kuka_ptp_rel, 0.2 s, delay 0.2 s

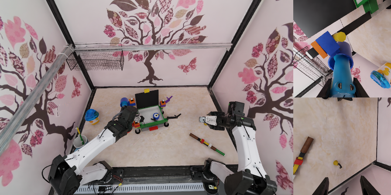R joints -19 61 59 -59 -21 -102, 254 -332 205, 56 18 -81, 83 -10 55, 54. L joints -39 67 52 -21 -44 92, 326 191 238, 88 18 -43, -47 40 -79, 32. Camera -125 60 888, 64 -1 -77, -3 -100 -1

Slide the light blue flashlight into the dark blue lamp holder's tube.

R: GRIP(54.8)
L: PTP_REL {A1 0.98, A2 0.51, A3 0.15, A4 0.64, A5 1.07, A6 0.78}
L: GRIP(0.0)
